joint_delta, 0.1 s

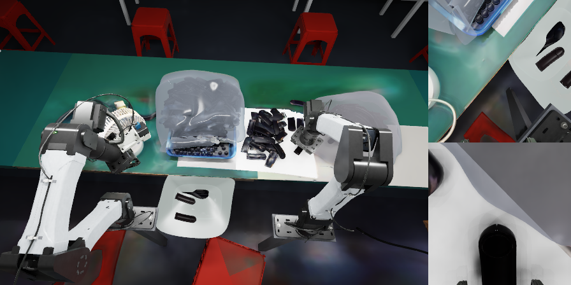R joints -2 98 55 -37 8 37, 318 -344 26, 17 -14 -98, -64 -76 0, 46. L joints 1 49 62 -87 18 47, 137 260 212, 26 -31 -91, -75 -66 0, 41. Camera -154 9 842, 50 1 -87, 5 -100 2

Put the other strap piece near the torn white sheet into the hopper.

R498522501511493484501 L500500500500500500501
